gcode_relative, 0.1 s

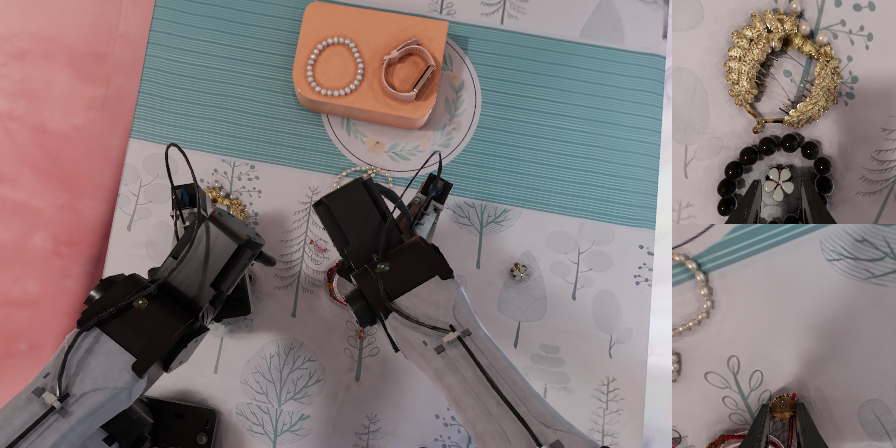R 245 -53 14, 20 -7 -98, -33 -94 0, 20. L 190 151 28, 24 4 -97, 31 -95 4, 29. Camera 173 3 751, 14 3 -99, 18 -98 0

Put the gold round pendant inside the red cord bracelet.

T1 G91 G1 X0.1 Y-0.6 Z7.0 A0.4 B-0.7 C-0.1 S13.3
T2 G91 G1 X-0.2 Y-0.2 Z7.8 A-0.9 B-1.8 C0.0 S28.0
